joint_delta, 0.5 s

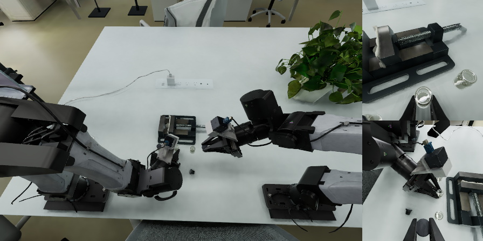R joints 46 68 28 -3 -43 -33, 117 -59 123, -13 85 -51, 99 14 -1, 17. L joints -88 107 27 28 -52 -44, 146 43 13, 80 -36 -48, -41 -91 -1, 20. Camera -83 5 563, 56 3 -83, 3 -100 -1

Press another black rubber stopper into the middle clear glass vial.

R500500500500500500486 L500443508421502503487
